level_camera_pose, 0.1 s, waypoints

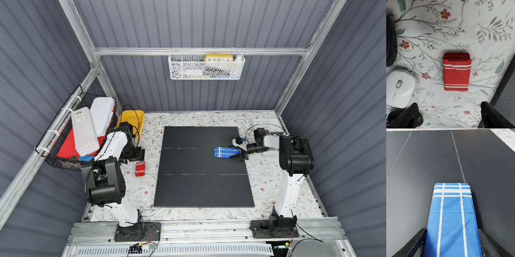R 230 849 507, -87 49 9, 9 -1 100, 61. L -304 793 415, -4 100 0, 99 4 14, 78. Camera 887, 0 78 63, 100 -1 0
R558712377413549509509499600061 L424698354496600500599504514078

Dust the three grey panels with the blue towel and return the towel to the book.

R552712376415552510512500599055 L424698354496600500599504513078
